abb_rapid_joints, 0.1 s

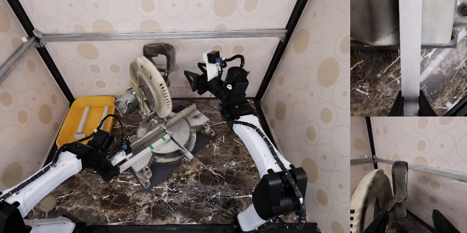R joints 11 89 84 9 -28 1, 463 -138 440, 78 63 6, 63 -78 1, 61. L joints -24 74 52 -55 6 26, 223 186 109, 16 -20 -97, -77 -63 0, 20. Camera -129 -65 882, 64 0 -77, -1 -100 -1
T_ROB_R: MoveAbsJ [11.2,88.7,83.8,8.8,-28.0,0.8], vmax, fine, tool0;
T_ROB_R: g_MoveTo 61.5;
T_ROB_L: MoveAbsJ [-23.9,73.7,52.0,-54.9,6.0,26.0], vmax, fine, tool0;
T_ROB_L: g_MoveTo 19.9;

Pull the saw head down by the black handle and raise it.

T_ROB_R: MoveAbsJ [14.0,91.6,90.4,6.9,-25.4,2.6], vmax, fine, tool0;
T_ROB_R: g_MoveTo 62.1;
T_ROB_L: g_MoveTo 0.0;
